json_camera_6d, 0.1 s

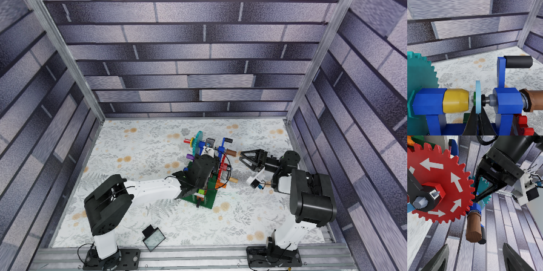R 169 91 836, -94 -27 21, -8 -42 -90, 66. L 37 72 852, 32 -51 80, 94 26 -21, 4. Camera 903, 0 -63 -78
{"right": {"position": [0.169, 0.091, 0.836], "rotation": [-0.331, 0.866, -0.374, -0.081, -0.421, -0.903], "gripper": 0.066}, "left": {"position": [0.037, 0.072, 0.852], "rotation": [0.100, -0.820, -0.564, 0.942, 0.261, -0.212], "gripper": 0.004}}

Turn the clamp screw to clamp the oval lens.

{"right": {"position": [0.167, 0.086, 0.840], "rotation": [-0.301, 0.903, -0.308, -0.099, -0.351, -0.931], "gripper": 0.066}, "left": {"position": [0.037, 0.072, 0.852], "rotation": [0.101, -0.819, -0.565, 0.941, 0.262, -0.212], "gripper": 0.000}}
